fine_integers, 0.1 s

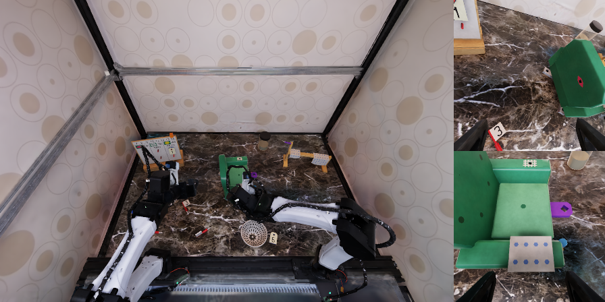R 274 -25 117, 75 4 -66, 7 -100 2, 72. L 287 228 175, 74 -31 -60, -12 -93 34, 95. Camera -123 63 884, 64 -1 -77, -1 -100 1
27437,-2477,11662,-28498,-1157,-12800,7243,28661,22843,17507,25246,527,11536,9540

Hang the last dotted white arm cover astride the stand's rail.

28153,-2414,10856,-28423,-1261,-12668,7374,28665,22836,17530,25238,523,11541,9540
